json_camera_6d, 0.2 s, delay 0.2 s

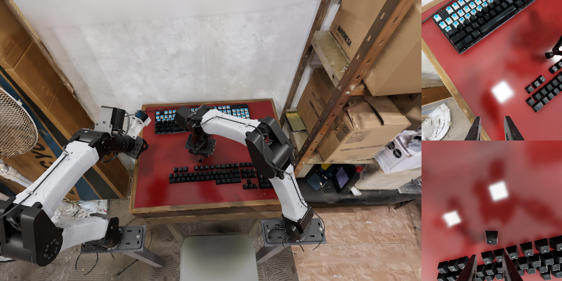R -40 56 922, -4 51 86, 96 26 -10, 30. L -242 16 834, 29 7 95, 85 44 -29, 26. Camera 853, -1 -54 -84
{"right": {"position": [-0.040, 0.056, 0.922], "rotation": [0.273, -0.822, 0.501, 0.961, 0.257, -0.103], "gripper": 0.030}, "left": {"position": [-0.242, 0.016, 0.834], "rotation": [0.435, -0.898, -0.068, 0.851, 0.435, -0.295], "gripper": 0.026}}

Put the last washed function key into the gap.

{"right": {"position": [-0.040, 0.062, 0.930], "rotation": [0.273, -0.817, 0.508, 0.962, 0.247, -0.120], "gripper": 0.030}, "left": {"position": [-0.243, 0.016, 0.834], "rotation": [0.436, -0.897, -0.068, 0.850, 0.436, -0.296], "gripper": 0.027}}
